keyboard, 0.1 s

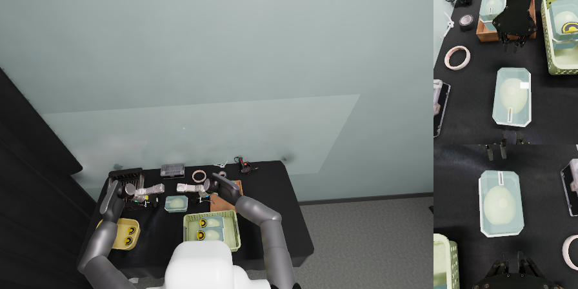R -187 1183 631, -53 82 20, 8 -19 98, 14. L -374 1184 623, 51 82 24, 16 19 -97, 13. Camera 1283, -3 75 67, 100 3 0

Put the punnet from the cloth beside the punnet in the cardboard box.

R> f5 x1 L> a1 f5 w1 x1
